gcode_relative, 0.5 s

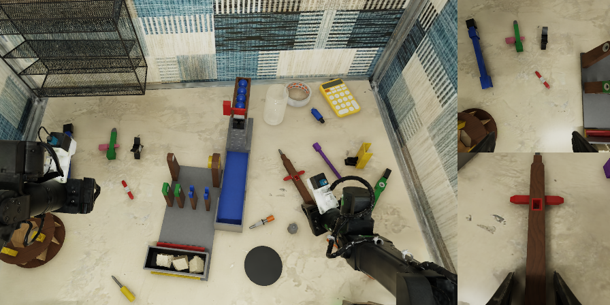R 298 -278 16, 65 25 -71, 36 -93 -1, 41. L 295 271 205, 48 -7 -87, -15 -99 0, 78. Camera 19 -46 827, 49 -2 -87, -5 -100 -1

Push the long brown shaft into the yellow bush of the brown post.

T1 G91 G1 X-0.8 Y0.2 Z-1.1 A0.0 B0.2 C-0.2 S0.0
T2 G91 G1 X0.0 Y0.0 Z0.0 A0.0 B0.0 C0.0 S77.7
